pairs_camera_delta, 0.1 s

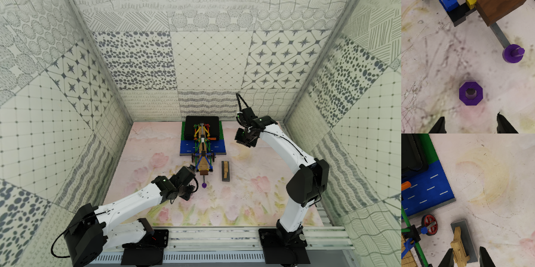R 217 45 838, -4 32 95, 93 37 -9, 25. L -68 272 789, 22 29 93, 87 37 -32, 50. Camera 877, -1 -64 -77

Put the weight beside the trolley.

done
